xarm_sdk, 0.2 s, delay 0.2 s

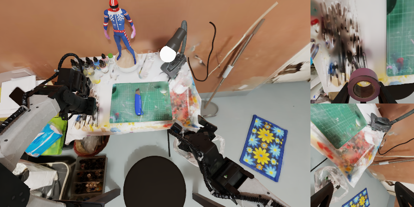R 324 -122 129, 80 10 -59, 55 -50 67, 93. L 394 307 91, 23 0 -97, 0 -100 0, 42. Camera 156 14 712, 41 2 -91, 5 -100 0
right.set_servo_cartesian([324.0, -122.0, 128.8, 131.3, -27.3, 75.2])
right.set_gripper_position(845)
left.set_servo_cartesian([394.5, 307.1, 90.6, 179.9, -13.3, -0.1])
left.set_gripper_position(376)

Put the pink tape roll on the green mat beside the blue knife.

right.set_servo_cartesian([324.0, -122.0, 128.6, 131.4, -27.3, 75.1])
right.set_gripper_position(850)
left.set_servo_cartesian([425.7, 256.1, 79.8, 180.2, -10.4, -5.7])
left.set_gripper_position(281)
